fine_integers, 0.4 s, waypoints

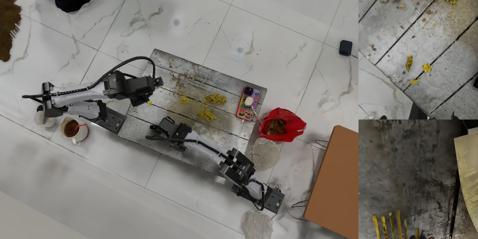R 59 20 27, 0 2 -100, 100 8 1, 2. L 153 237 187, 28 -13 -95, -66 -75 -9, 50. Camera -85 -43 1428, 16 8 -98, 44 -90 0
5857,2002,2696,-21208,-22988,-315,155,15307,23712,18727,28737,-11032,4934,4987

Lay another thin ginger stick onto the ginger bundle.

5579,2058,2578,-21237,-22985,-313,0,15309,23710,18727,28726,-11035,4952,5046
